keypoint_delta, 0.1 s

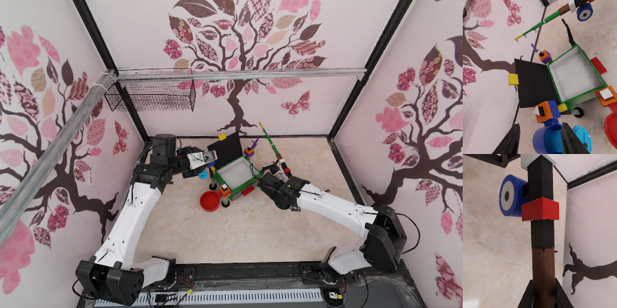R 256 706 414, 49 60 63, 67 -72 16, 20. L -109 569 454, 56 53 63, 25 62 -74, 41. Camera 888, -1 77 64, 100 1 0

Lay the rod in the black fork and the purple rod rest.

R542493502515485501489513495 L537503513494511491479520503
